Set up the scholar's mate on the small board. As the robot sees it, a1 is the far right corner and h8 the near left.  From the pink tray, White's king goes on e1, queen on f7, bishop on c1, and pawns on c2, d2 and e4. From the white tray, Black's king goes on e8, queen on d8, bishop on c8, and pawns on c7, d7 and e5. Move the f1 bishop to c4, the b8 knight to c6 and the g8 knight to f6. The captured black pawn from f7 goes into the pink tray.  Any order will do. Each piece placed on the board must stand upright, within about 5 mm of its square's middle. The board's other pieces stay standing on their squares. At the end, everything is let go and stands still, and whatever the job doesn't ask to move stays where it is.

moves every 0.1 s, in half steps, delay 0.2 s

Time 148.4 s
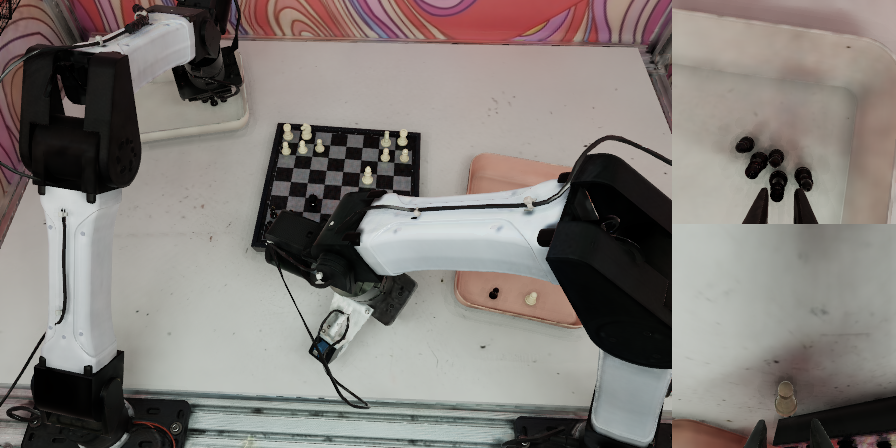C557 R516671335524592532423498563024 L446669431484587546594499534013

R504530496496500496500 L500506498
R504524496 L502504498
R506522495 L502504496
R506520495
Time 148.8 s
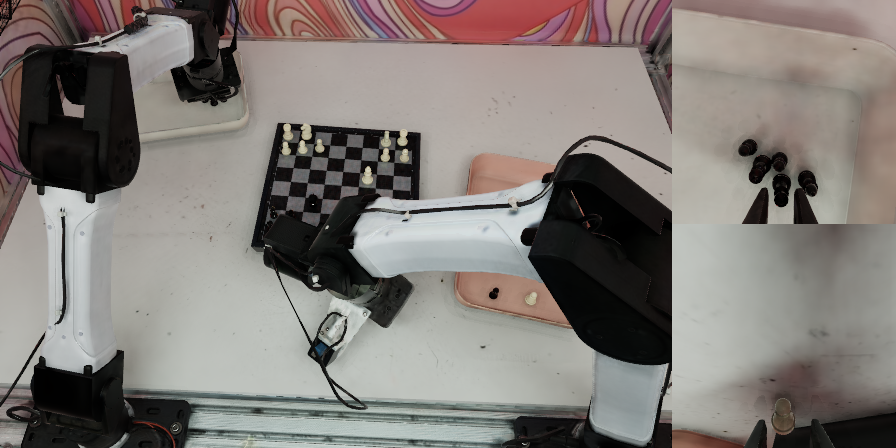C557 R516674335525592532423499563024 L446670431484587546594499534013

R506520495
R506520495
R506518495 L502496502
R506512495
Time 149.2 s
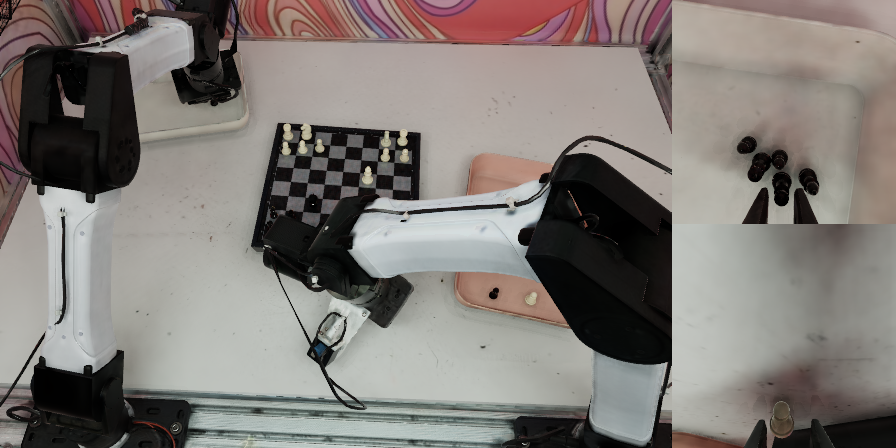C557 R516674335524592532423499563024 L446670430484588546594499534013

R502506496
hold
hold
hold
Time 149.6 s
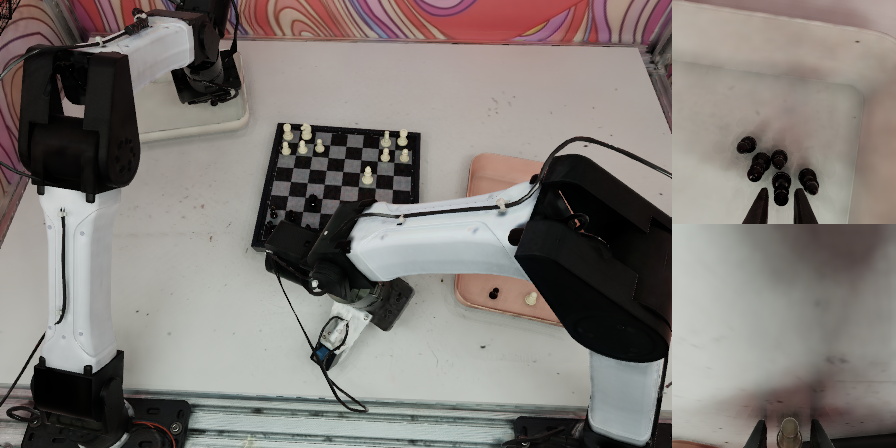C557 R517676334526591531423501563024 L446670430484588546594499534013

hold
R500500498498500500482
R500500500498500500482
R500500500498500500492
hold
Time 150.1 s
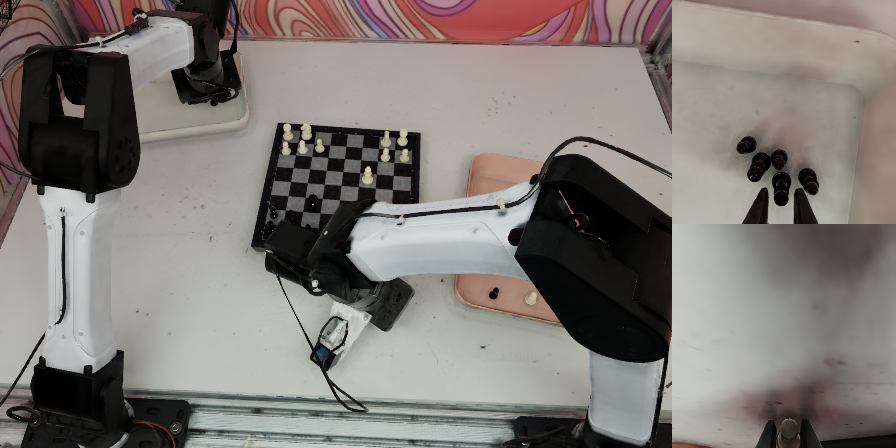C557 R517676334526592531423501564014 L446670430484588546594499534013

R502492502498504502500
R504484502498506504500
R502480502495514510491
R500474500491522515491
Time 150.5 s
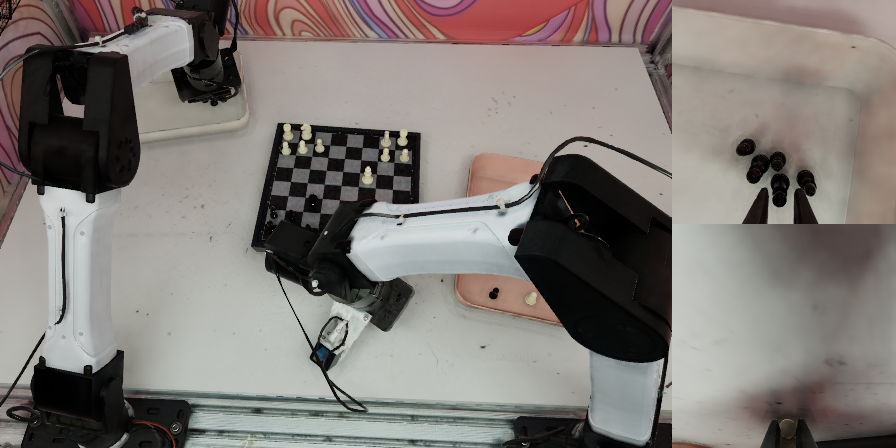C557 R517676334526592531423501564010 L446670431485587546594499534013

R500468500486534521491
R500460500486540527491
R498454500485544531491 L500502498498500500487
R494448500485546535491 L500502498498500500487
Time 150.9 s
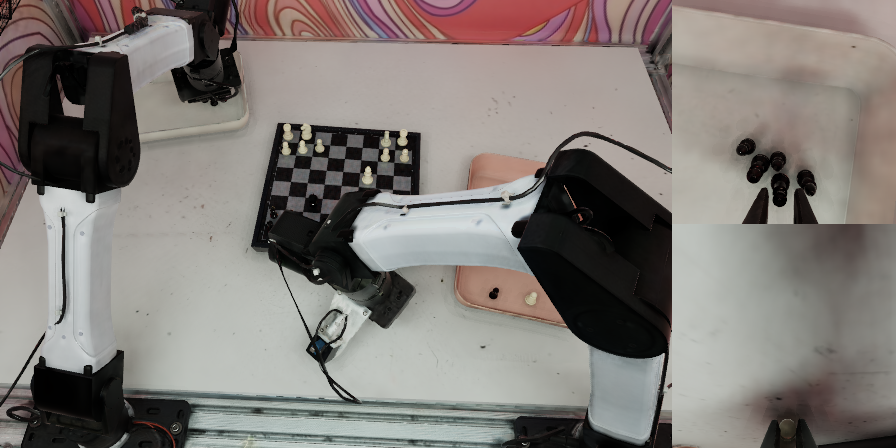C557 R517676334524594523429501570010 L446670431485587546594499534013

R490448499487548537491 L500500498498500500494
R490450499487548539491 L500500498500502500494
R490450499487548539491 L500488498502502500494
R490452497487548539491 L500474498504504500494
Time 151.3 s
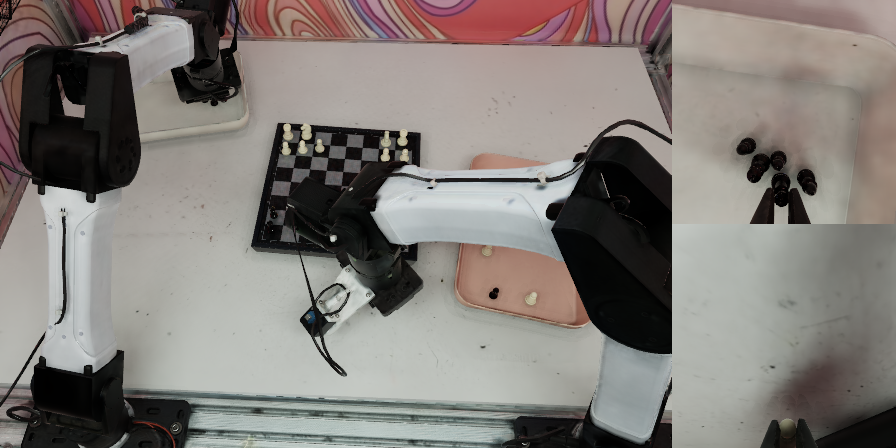C557 R518672334515598511445499584010 L446670431484588546594499534006

R492456495487548537491 L500454496508508499494
R491458493487548537491 L502432494510512499494
R488458497491548539491 L505406486514516497494
R486456501493550542491 L507384485518520498494
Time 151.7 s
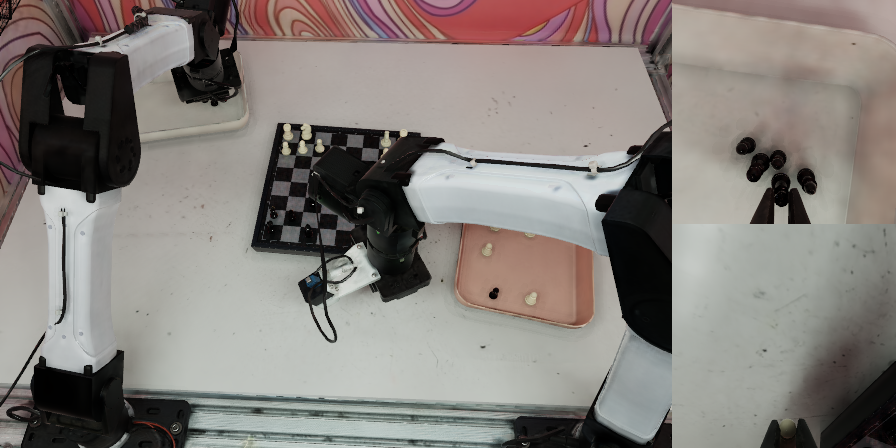C557 R518667334501600503465498594010 L446670430485588545595499532006

R484454505494550544491 L518378473518522496494
R479452506496550546491 L529384466514524497494
R477452508500550546491 L540414451510524497494
R477452510502548546491 L545440438506524499494
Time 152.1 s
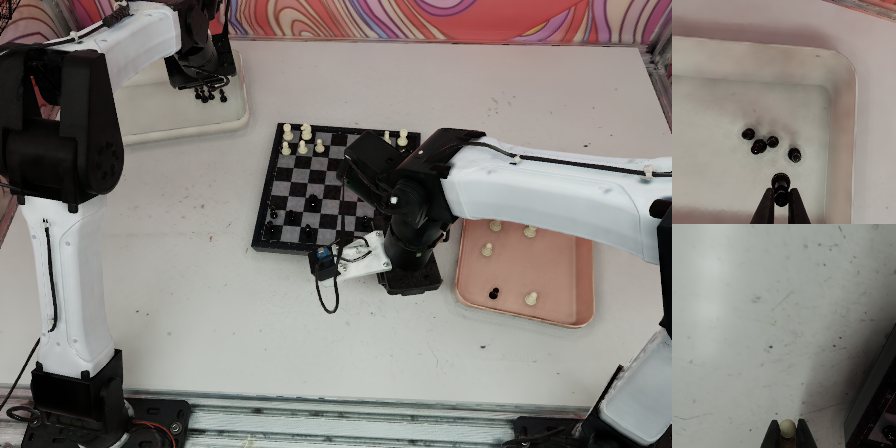C557 R519664333487599498487500599010 L447657428490585551597496525006

R475450514504550548491 L558464425504524498494
R474448518504550548491 L562470427506524499494
R472446520506550549491 L562470433510522497494
R470444520508550549491 L559464439512522497494
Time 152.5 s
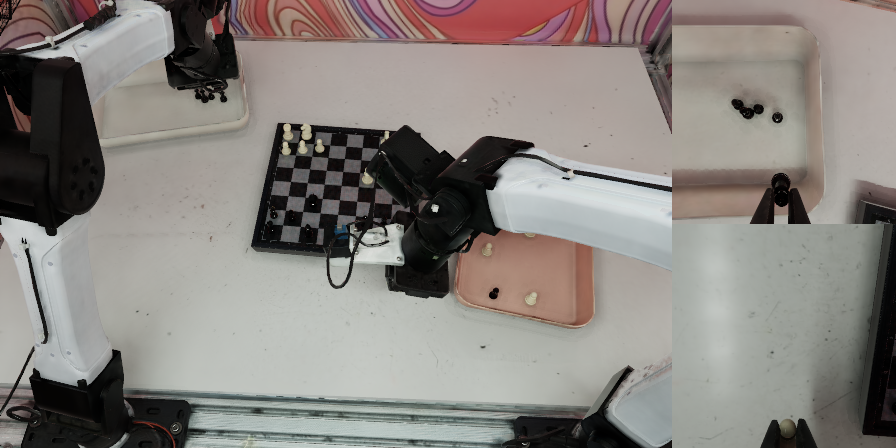C557 R520660331472596502510501599010 L453652418496586551599496515006

R470444520512550547491 L559462443514522495494
R470442522514552547491 L559462443516522495494
R470452524516552547491 L557466441514522495494
R472464526520552546491 L557468439514520495494
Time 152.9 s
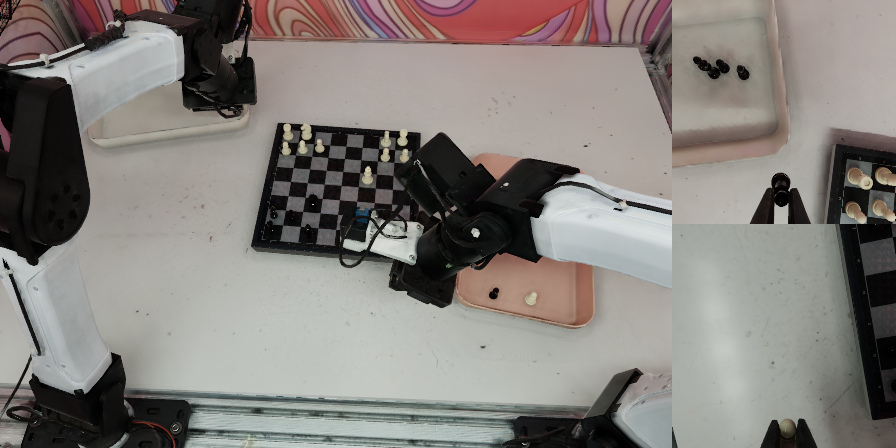C557 R520657330459591511532503595010 L462652406502586551600496504006

R474476528522554546491 L557470441514520495494
R473476536524554546491 L557472439515520493494
R470470542528556546491 L555472438513520493494
R468464546532558549491 L555472440513518493494
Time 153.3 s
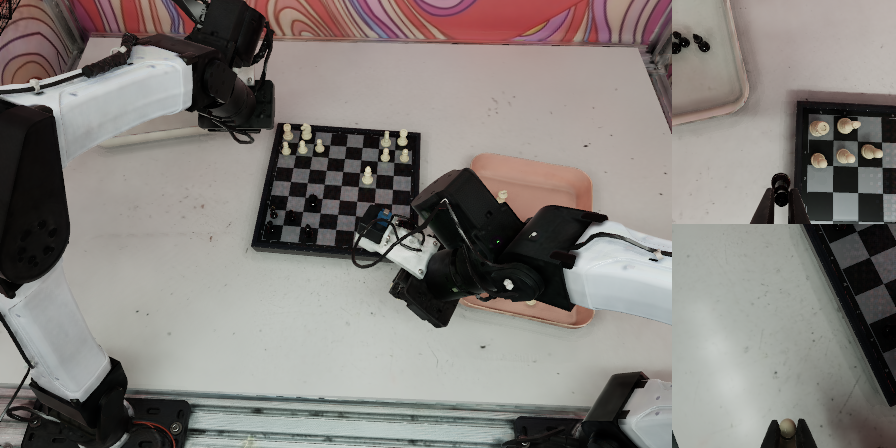C557 R521660328452584524552505585010 L471651395508586551600495493006

R468460546536558549491 L555472440513518493494
R470458548536560549491 L555476438513518493494
R472454550538562547491 L553478436513516493494
R472454550540564547491 L551480436513514493494
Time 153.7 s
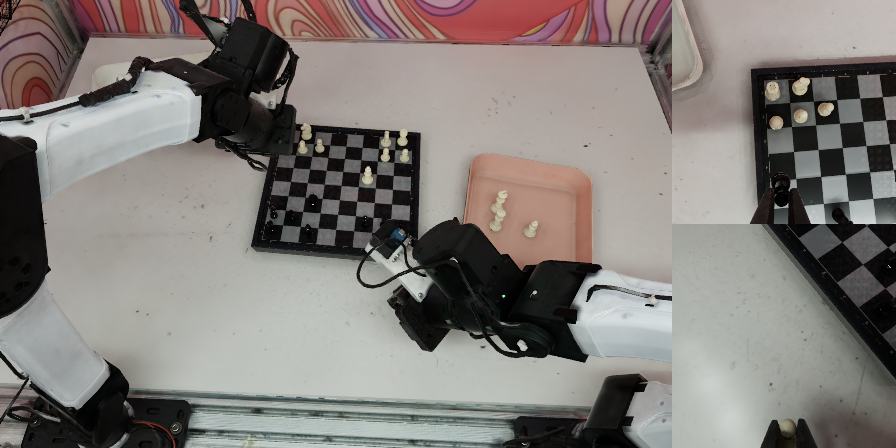C557 R520666327452577541569504573010 L480650384514585551598494482006

R476460546541564544491 L549482438513514493494
R482462545541566542491 L547484440513512493494
R486458545543566542491 L547490442511512493494
R488456543545566542491 L547494444510512495494
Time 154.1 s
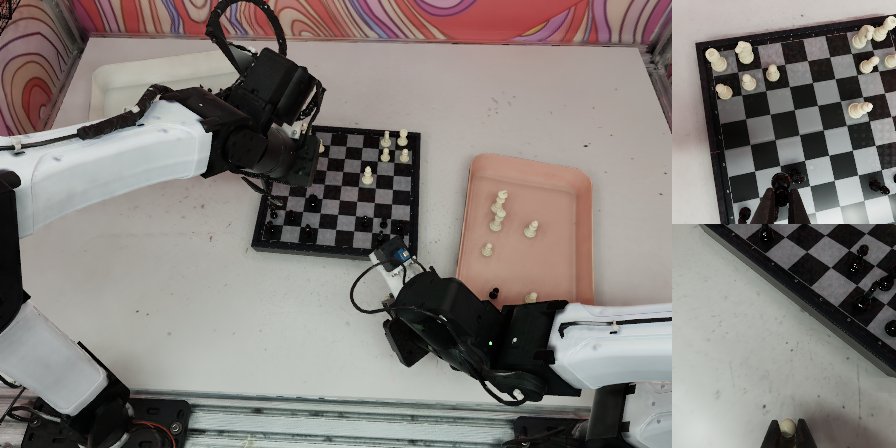C557 R519669328459568561583500556010 L489651372521584550595494470006

R493458538545566540491 L547504446508512497494
R493458534545564538491 L542510449508512499494
R487448533537550539491 L529504468508506497494
R487446531535546539491 L520512480506504499494
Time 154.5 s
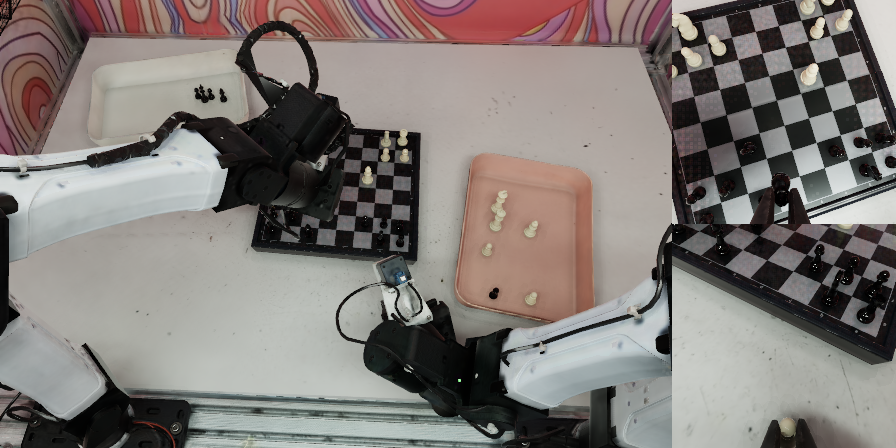C557 R519673330474555579593493535010 L497653362525584547592494461006

R492454525533542533491 L515520489504502500494
R491464517532538527491 L515528487502504504494
R495468514526532522491 L513532487502504504494
R501474512522528520491 L509530491502502504494
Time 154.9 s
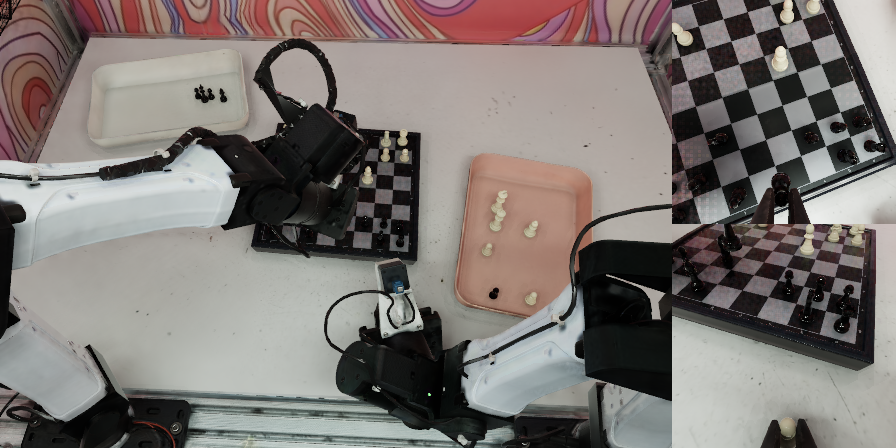C557 R518672332486543589598496518010 L501655357527584546590495456006

R503478510521522516491 L504524496502502502494
R501484508517518513491 L502520500502500502494
R501484508517516511491 L502520500502500502494
R497482508515514511491 L502520498502500502494
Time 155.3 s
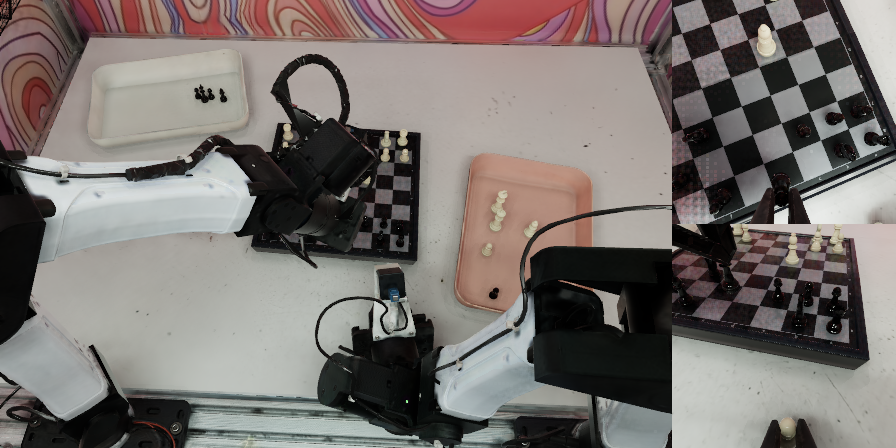C557 R518673333493537593600498508010 L503660356526586544589497454006

R495484508515514511491 L504520498502502502494
R496484506515512511491 L504516498
R498484506513510509491 L502510498
R498484504511508509491 L502506498
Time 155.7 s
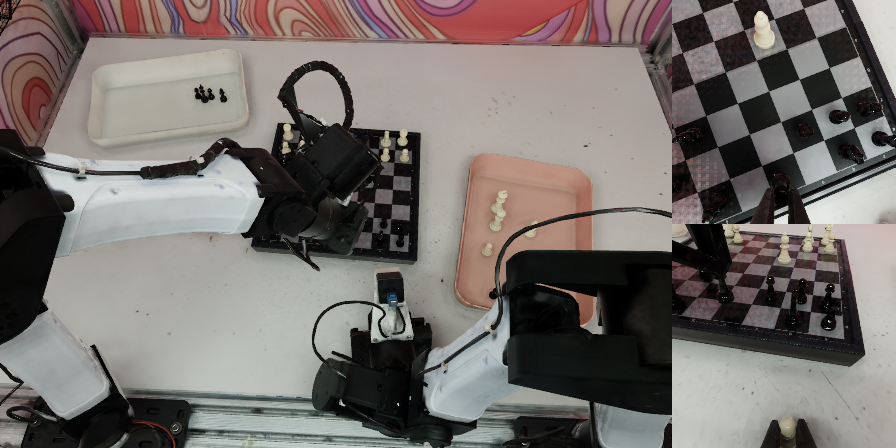C557 R518674333497535594600497504010 L503663356524587542589498454006

R498484504509506509491 L500504498
R498484504507506509491 L500504498
R498484504507504509491 L498504498
R498484504507504509491 L498504498
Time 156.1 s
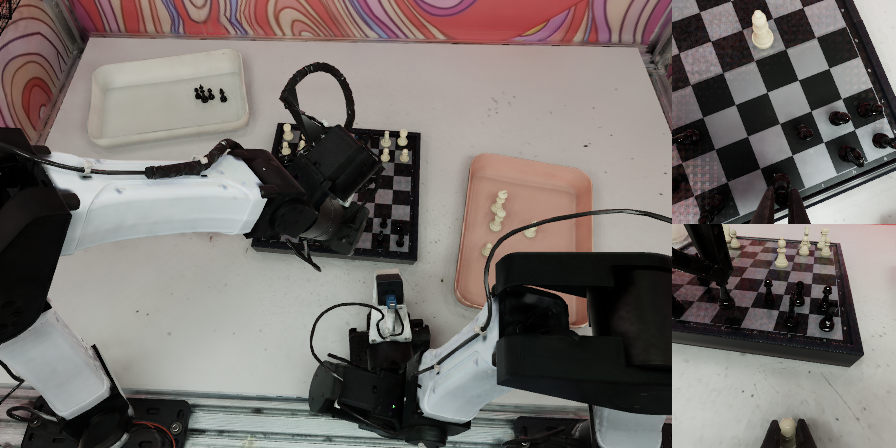C557 R518674333498533594600498502010 L503663356524587542589498454006

R498484504507504507491 L500502498
R496486502505502506491
R496490502503502506491 L502496502
R494492501 L500496504
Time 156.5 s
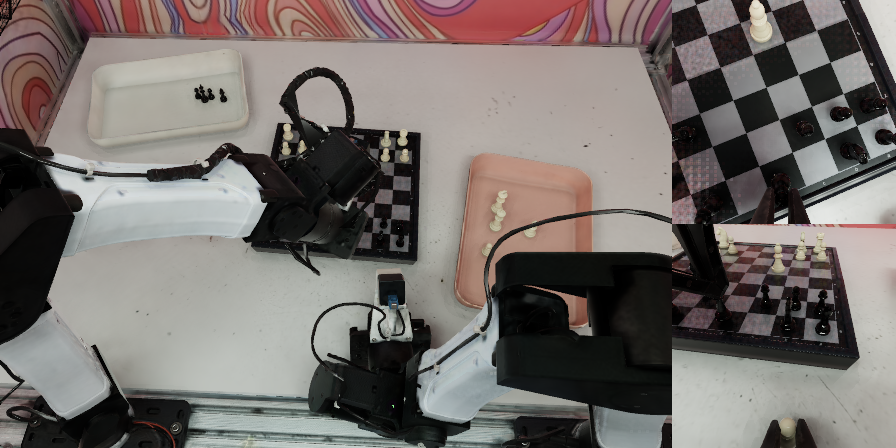C557 R518673334499531595600499501010 L503664355524587542589498454006

R496494502 L498498502
R496496500
hold
hold
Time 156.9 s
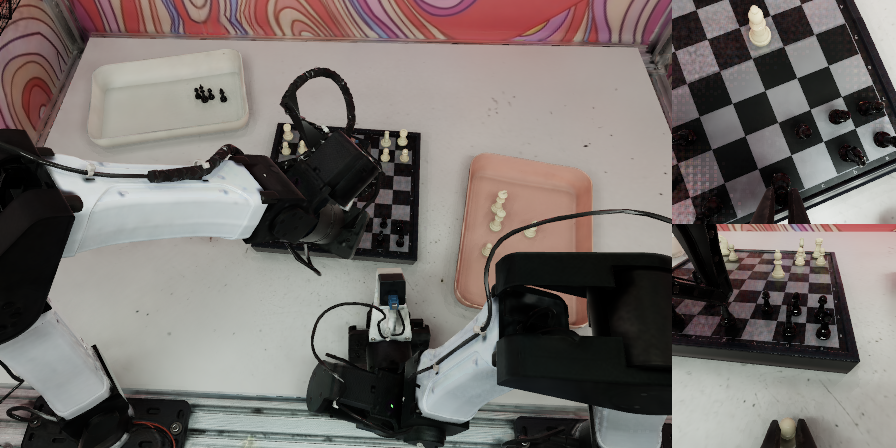C557 R518673334500530595600501500010 L504664355524587543589498454006

R500504502 L500502498500500502494
R502508502500500498491 L502506496
R502512502 L502510496498500504494
R504516502 L500514496
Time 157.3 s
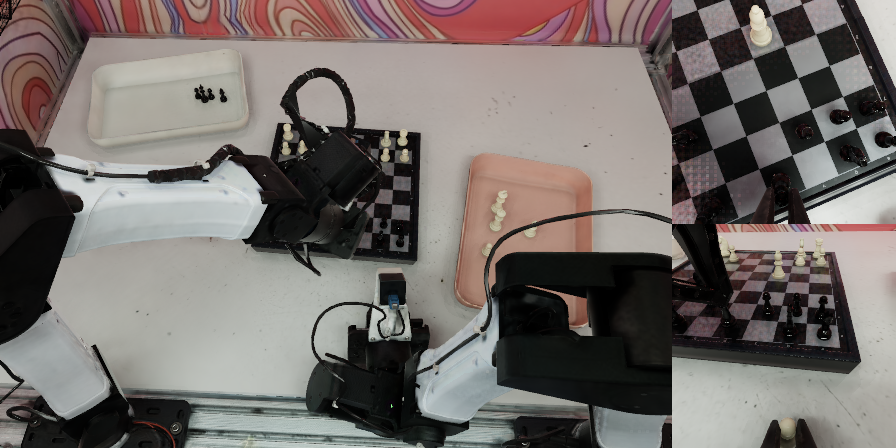C557 R517672334499529596600502500010 L503664356524587544589499454006

R506516500499500492491 L500514498
R506514500499500492491 L500514500
R506510500499500492491 L500514498
R506510500499500492491 L500512500
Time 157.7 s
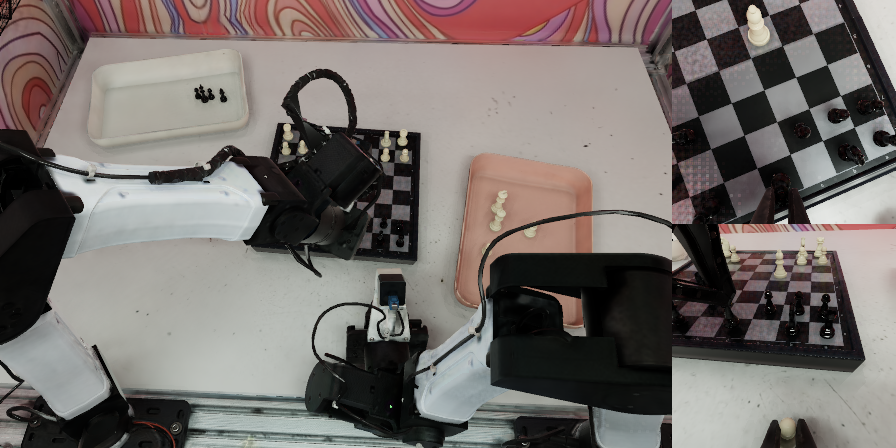C557 R517673334499529596600503500010 L504664355524587544588499453006

R508512501499500492491 L500510500
R508512501499500492491 L500510500
R508510501499500492491 L500508500
R506506500
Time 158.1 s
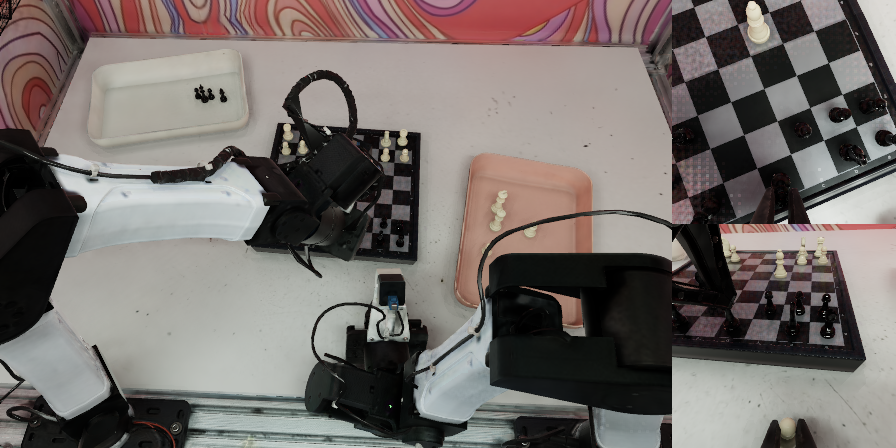C557 R517673334499529596600503500010 L504665355524587543588499453006

R504504502
R504504502
hold
hold
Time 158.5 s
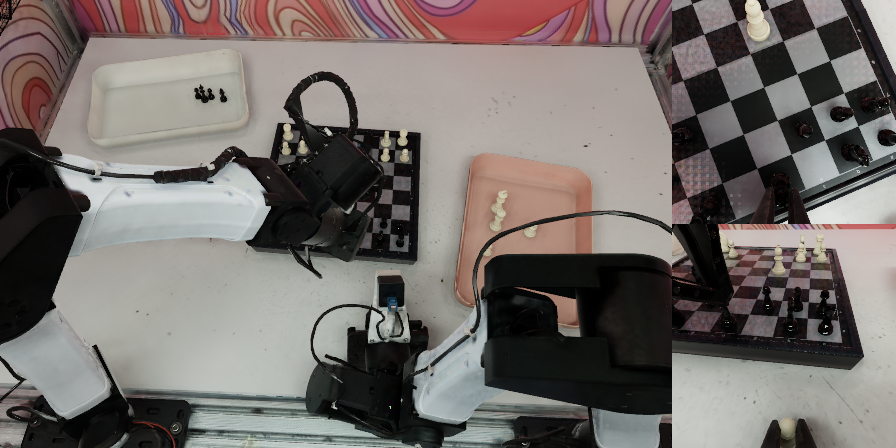C557 R517674334500530596600501500010 L503665355523587543588499453006

hold
L498504498
L498502498
L498502498
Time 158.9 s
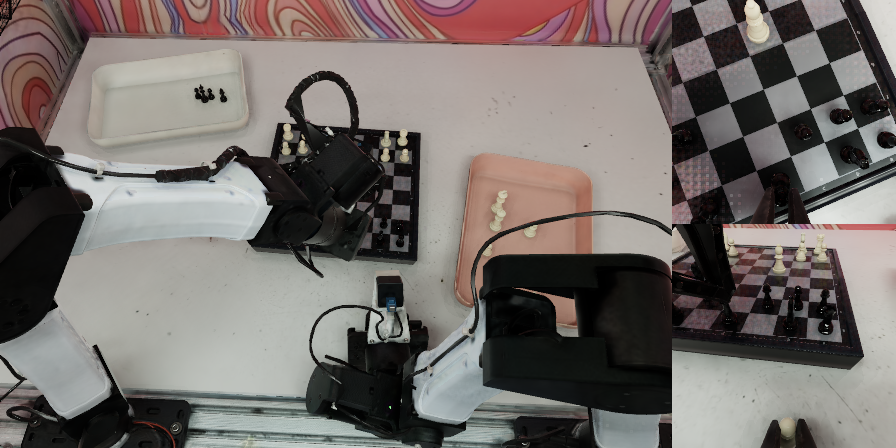C557 R517674334500530595600500500010 L504665355523587543588500453006

L498502498
L498502498498500500514
L498504498498500502510
R500500500500500502515 L498502498498500500508
R500502498500500502515 L500494498
R500500498500500502513 L502478500502500494500
L502468500505500492500
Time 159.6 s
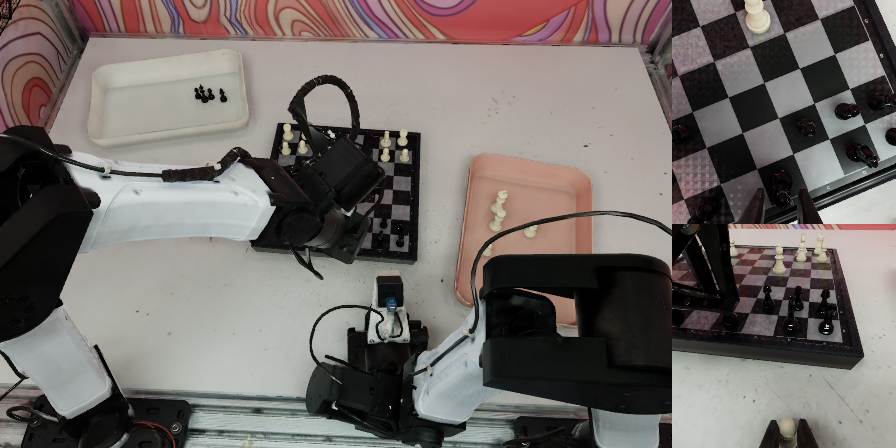C557 R517674334500530596600500500017 L503667355522588542588501453017

R500490500 L502450500507500489500
R500480500 L504432500509500485500
R500472502496498506500 L495422512511498483500
R500462502491496507500 L484424523509496485500
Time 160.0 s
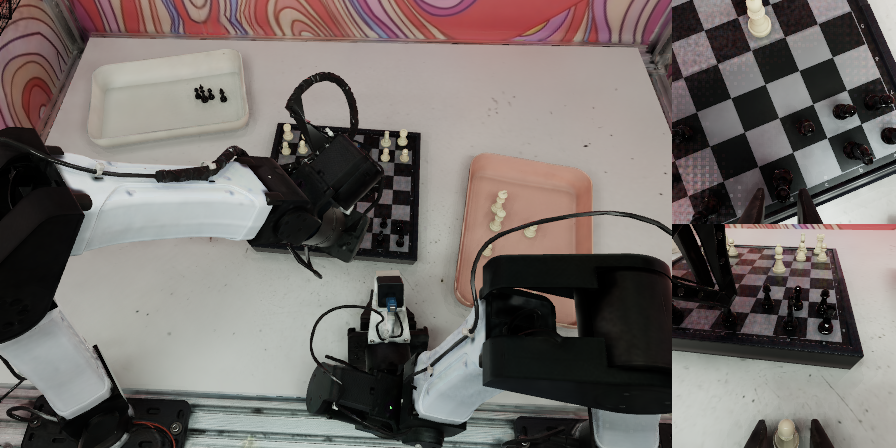C557 R518674334500530596600500500024 L503665355523587543589500453017

R498466500479490506500 L468444544507492491500
R496478500468484501500 L457462561504492494500
R496492498456480496500 L452472568504492496500
R496502496451476492500 L454476568504496498500
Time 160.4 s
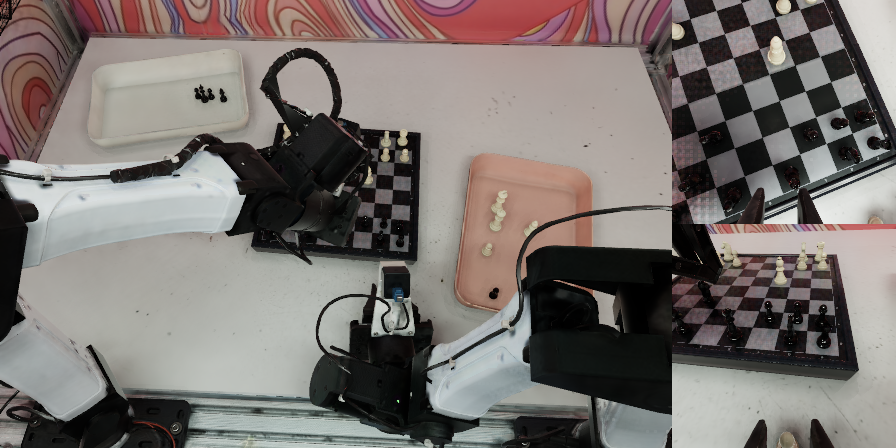C557 R518669334497533594600504502024 L500657358526585547590496457017

R497506492449472490500 L458478569506498499500
R491506487447470490500 L458480571506498499500
R487502487447470492500 L458486571504498498500
R483500485447470492500 L458488571504498498500
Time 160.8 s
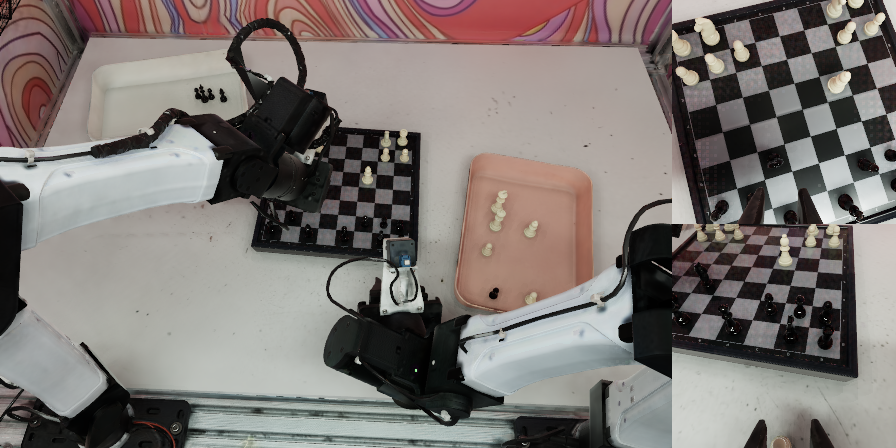C557 R519668335491552585600504508024 L491655369522584549593496464017

R483498483447470492500 L460486573506498499500
R486496481447468492500 L460486573506498499500
R486494481447468492500 L460486575506498499500
R488492479447468492500 L459484577506498499500
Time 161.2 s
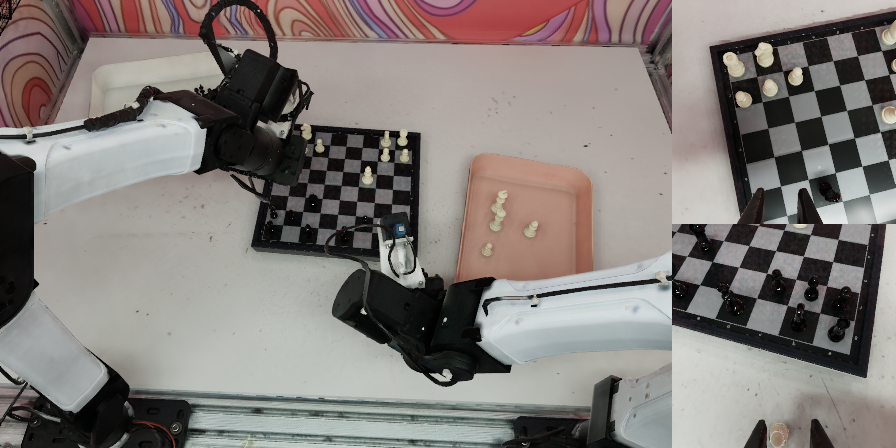C557 R519668336486571569599503517024 L482655380519585550595497469017

R486490479449470492500 L457484577506498499500
R488494479447470490500 L458484575506498499500
R490500477461476491500 L456488573506498500500
R494504475472480494500 L454488570506498500500
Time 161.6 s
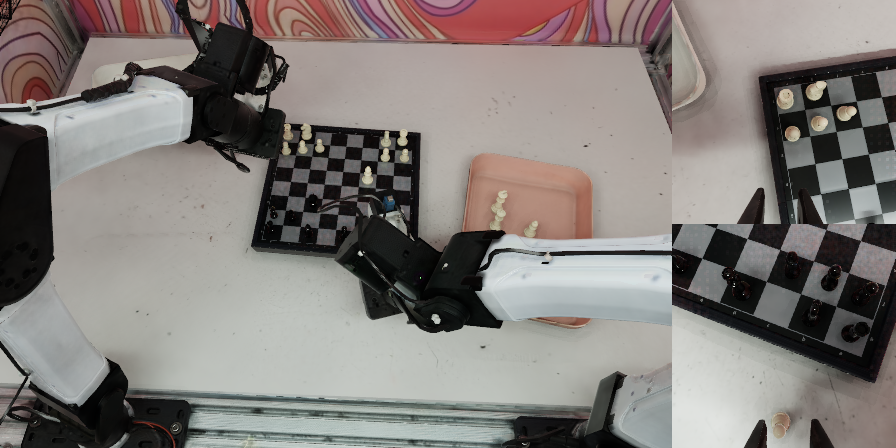C557 R518667337484584552597503525024 L475655390516584551597497474017

R496502474482486499500 L454490570506498500500
R494496481488490501500 L452488572504498500500
R489492487492492503500 L452488572504498500500
R489492491494494505500 L452488572504496500500
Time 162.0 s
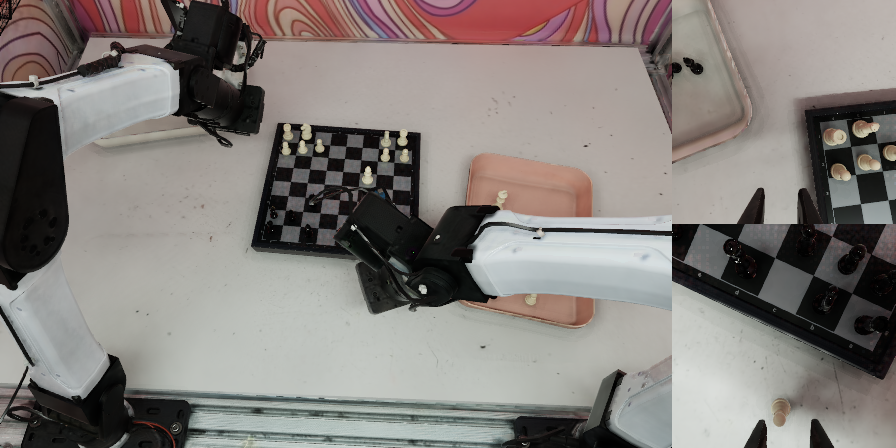C557 R518667335486591538595502531024 L466655402513584553598498480017

R488490495496496506500 L452490570504496500500
R490490499 L450490570504496500500
R494492501 L450490570504496502500
R498494502 L448490568504496502500
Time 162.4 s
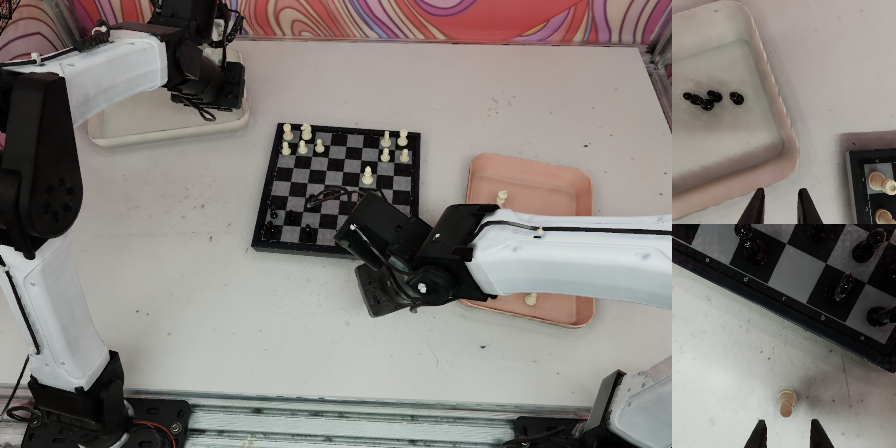C557 R518667334484592535594503534024 L457654413510584554599498485017

L448494568504496502500
R502496502 L451500564502496502500
R502496502 L464500545
L473512536498500500500
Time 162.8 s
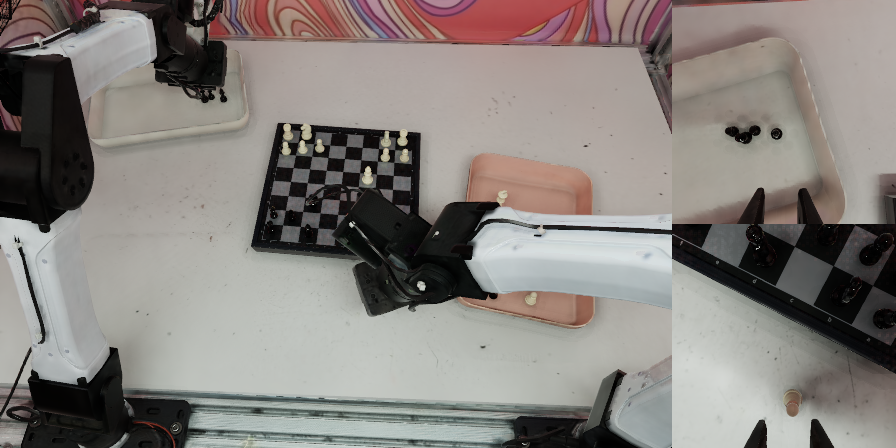C557 R517667334483593534594505534024 L449654424506583555600499490017

L480516528498500500500
L479520532498500502500
L480518526
L484516519498500502500
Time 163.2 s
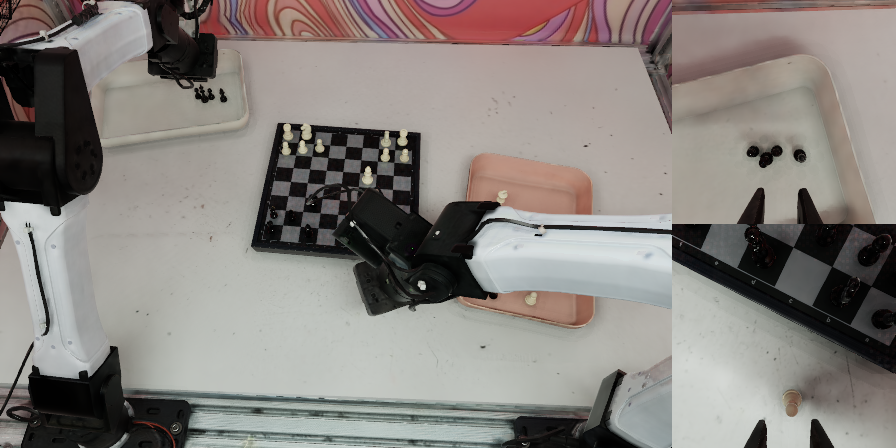C557 R517667334483592534594505534024 L444657430504584554600499493017

L489512515
L493510513
L491510513500502500500
L491510513
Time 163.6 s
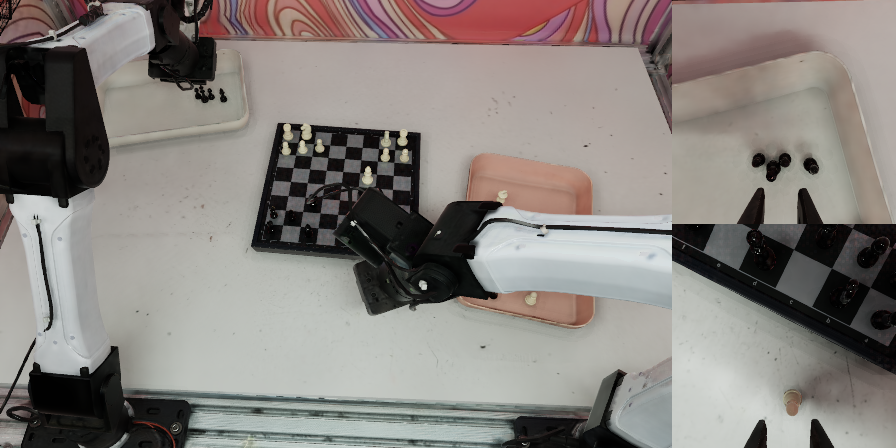C557 R517666334483592534594505534024 L443661432503586551600500494017

L491512513500500500500
L491508511
L493502511
L493496511
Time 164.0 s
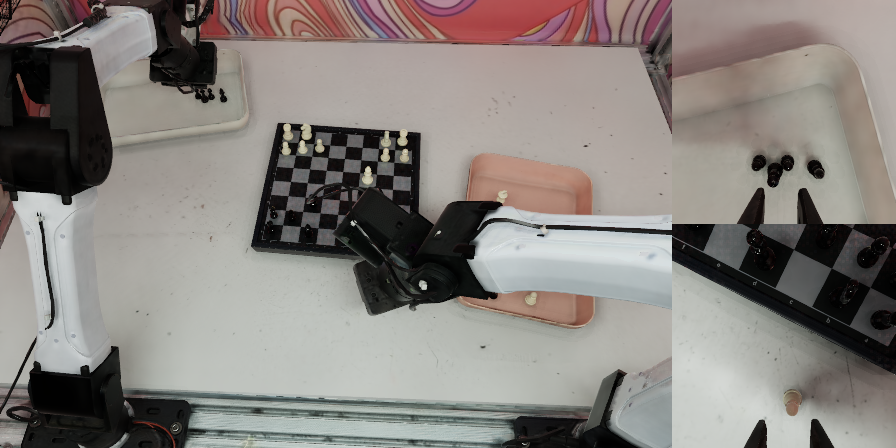C557 R517666334483592534594505534024 L442664432503587550600500494017

L493492511
L493492511
L493492511
L495494510
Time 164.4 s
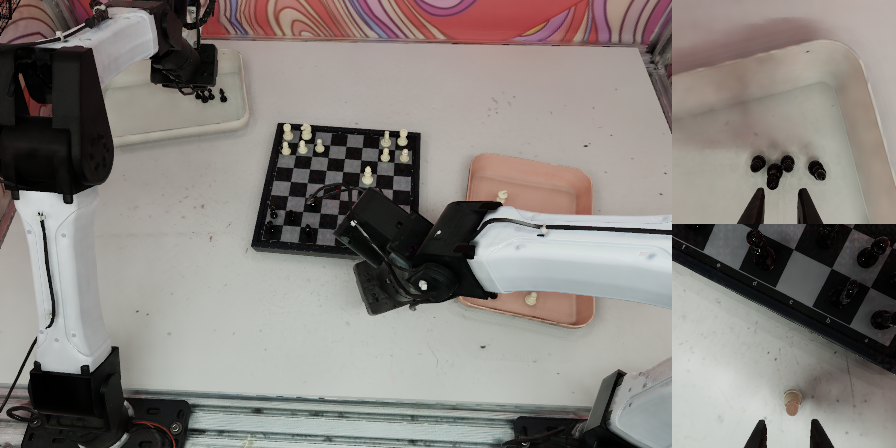C557 R517666334483592534594505534024 L442665432503587549600500494017

L497496508
L502498504
L502500504
hold
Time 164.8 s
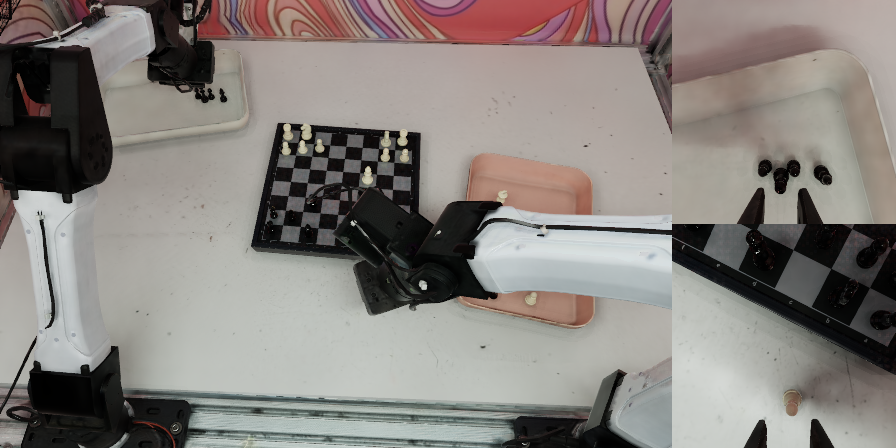C557 R517666334483592534594505534024 L441664433503586550600500495017

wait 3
L502496502
L500498502
R500512500498500498500 L500506502
R500522502498500496500 L498514502498500500500
R500522502 L498516500
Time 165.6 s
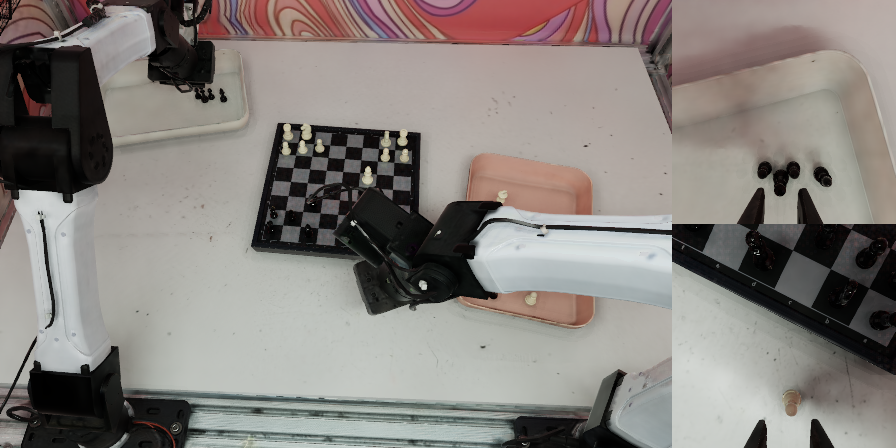C557 R517666334483592535594505534024 L441664434503586551600500494017

R500530502497500494500 L496520498
R500534502497500494500 L498518498
R498536502497500494500 L498516498496500500500
R498534502497500494500 L498518496
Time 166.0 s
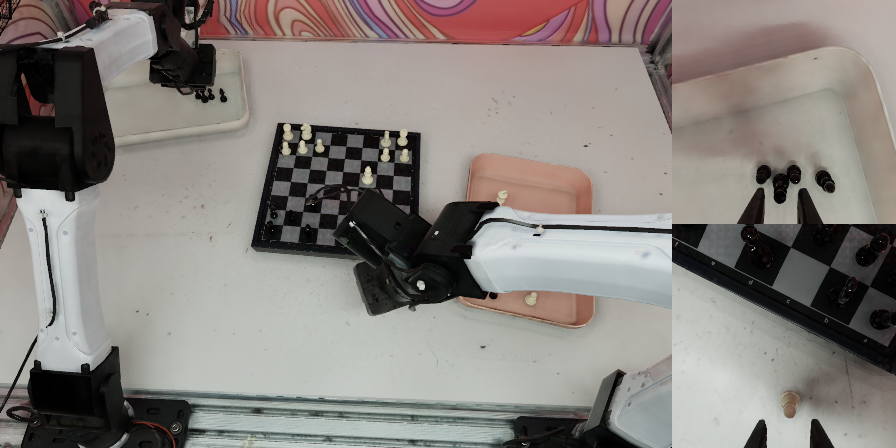C557 R517668334484593534594504534024 L441666434503586550600500494017

R498530502496500496500 L498518496
R498530500496500496500 L498516496
R498530500496500496500 L498514496
R496526500 L498512496
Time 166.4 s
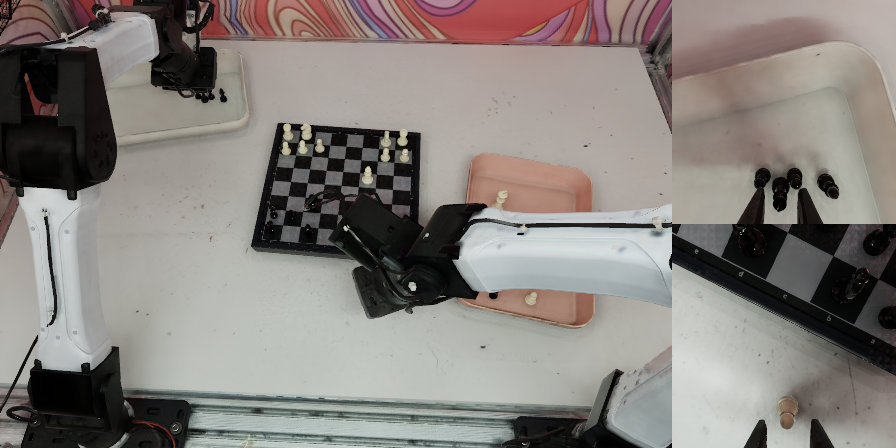C557 R518671334487594533594502534024 L441668434503587549600500494017

R498522500 L498510496
R496518500 L499512494
R496516500 L497512492
R496516500 L497512492
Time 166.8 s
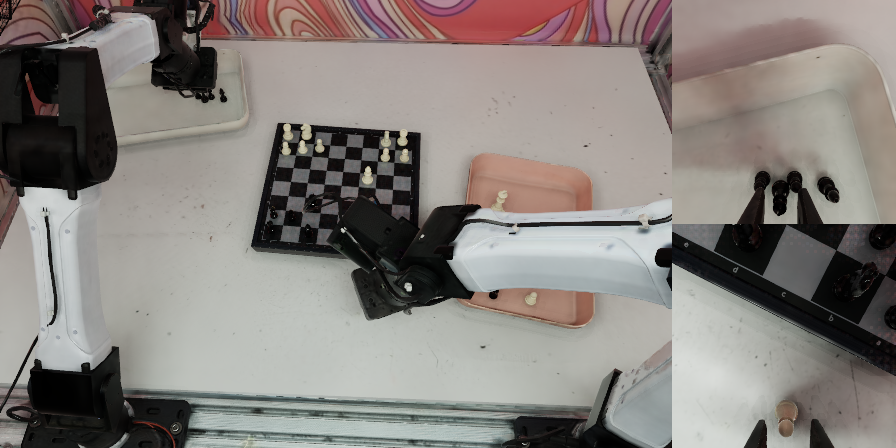C557 R518672334488594532594501534024 L441668435503587550600500494017

R496516500 L497512492
R498514500 L499512492
R498508500 L499512492
L499510492
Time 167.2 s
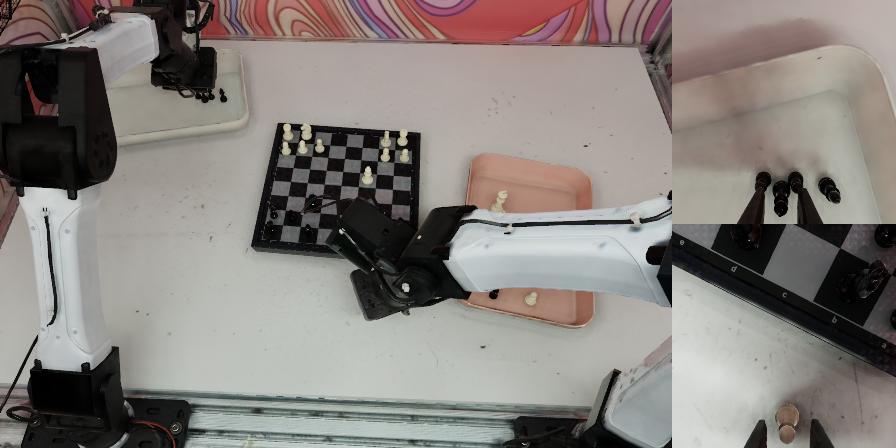C557 R517673334488594531594500534024 L441668435503587550600500494017

L500506496
L500502498
hold
hold
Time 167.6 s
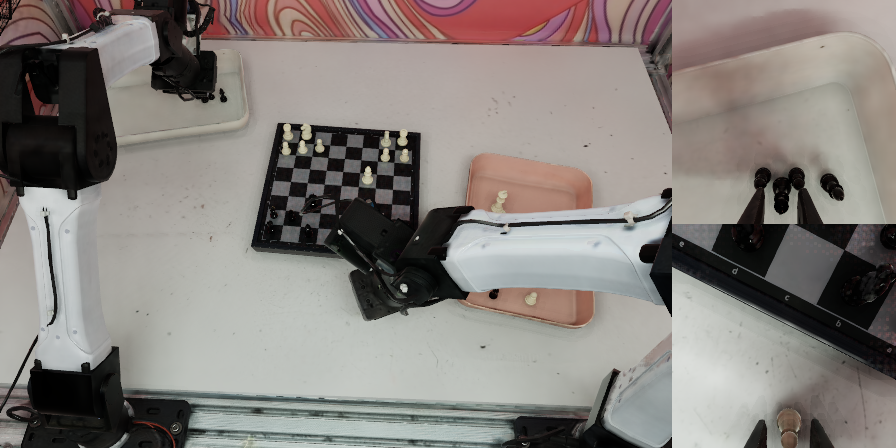C557 R517674334488594532594501534024 L441670434503587549600500494017

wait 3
R500502498500498500482
R500502498500498500482
R500500498500500500492
hold
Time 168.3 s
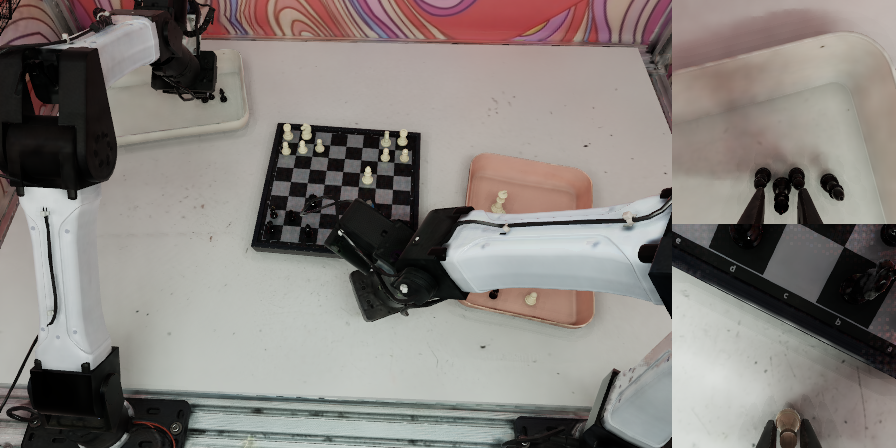C557 R517674334488594532594500534011 L441670434503587549600500494017

R500490498502498502500
R500480500
R500462502505498506500
R500446502507498511500
R495426514509496511500
R494418524507494511500
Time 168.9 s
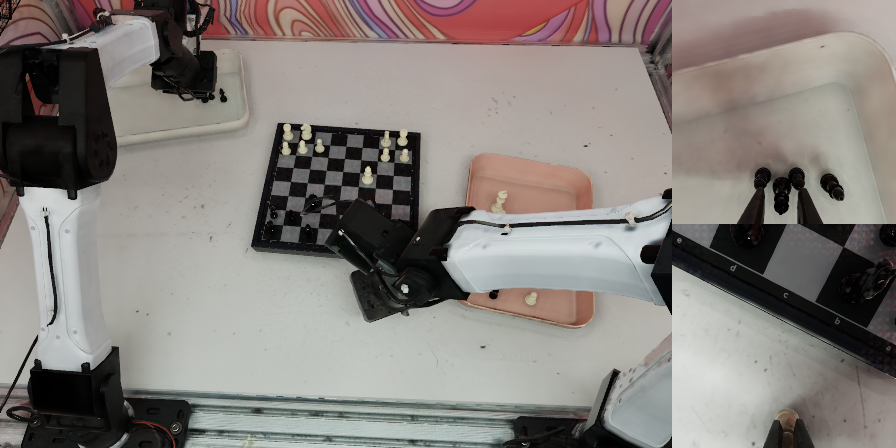C557 R517673334487594532594501534008 L441670434503587549600500494017

R486426545506494504500
R479432560504494504500
R474450570504492502500
R476476572500490498500
